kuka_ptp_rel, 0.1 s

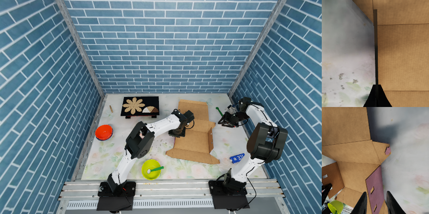R joints -18 102 81 -65 -28 0, 351 -339 134, 21 41 -89, -25 -86 -46, 30. L joints -51 127 106 -63 -8 -41, 303 -37 73, 17 -1 -98, -18 -98 -3, 2. Camera -135 77 889, 64 -2 -77, -1 -100 1

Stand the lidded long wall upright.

R: PTP_REL {A1 -1.05, A2 4.50, A3 3.34, A4 -0.89, A5 -3.93, A6 -1.42}
R: GRIP(30.1)
L: GRIP(0.0)
